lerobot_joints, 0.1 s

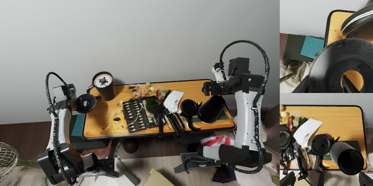R joints -13 77 98 -83 -7 -12, 280 -345 311, 48 1 -88, 1 -100 -1, 93. L joints 17 77 62 -42 5 9, 332 388 173, 55 9 -83, 13 -99 -2, 49. Camera -103 29 923, 54 -1 -84, -7 -100 -3
{"right_j1.pos": -13.2, "right_j2.pos": 77.4, "right_j3.pos": 98.1, "right_j4.pos": -82.8, "right_j5.pos": -6.7, "right_j6.pos": -12.2, "right_grip.pos": 100, "left_j1.pos": 17.4, "left_j2.pos": 76.6, "left_j3.pos": 61.7, "left_j4.pos": -41.9, "left_j5.pos": 4.9, "left_j6.pos": 8.8, "left_grip.pos": 53}

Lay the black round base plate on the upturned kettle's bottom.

{"right_j1.pos": -13.2, "right_j2.pos": 77.4, "right_j3.pos": 98.1, "right_j4.pos": -82.8, "right_j5.pos": -6.7, "right_j6.pos": -12.2, "right_grip.pos": 100, "left_j1.pos": 16.9, "left_j2.pos": 77.8, "left_j3.pos": 79.6, "left_j4.pos": -61.3, "left_j5.pos": 5.0, "left_j6.pos": 8.1, "left_grip.pos": 7}
